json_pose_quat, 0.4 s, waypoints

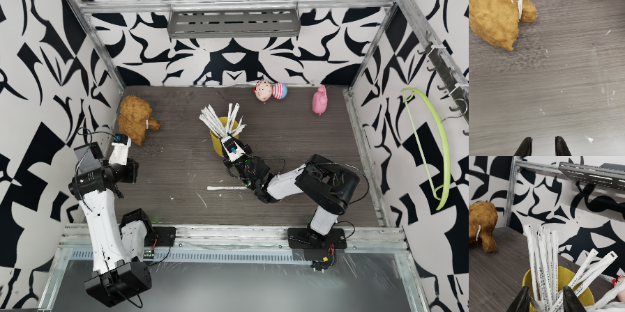R 294 19 202, 84 54 10, 50 -83 27, 28. L 193 330 186, 63 -7 -77, -12 -99 -1, 21. Camera -192 -35 917, 50 3 -86, 1 -100 -2
{"right": {"position": [0.294, 0.019, 0.202], "rotation": [0.107, -0.613, -0.276, -0.732], "gripper": 0.028}, "left": {"position": [0.193, 0.330, 0.186], "rotation": [0.018, 0.940, -0.057, 0.337], "gripper": 0.021}}

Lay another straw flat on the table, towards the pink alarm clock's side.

{"right": {"position": [0.301, 0.026, 0.185], "rotation": [0.100, -0.624, -0.292, -0.718], "gripper": 0.029}, "left": {"rotation": [0.020, 0.940, -0.060, 0.336]}}
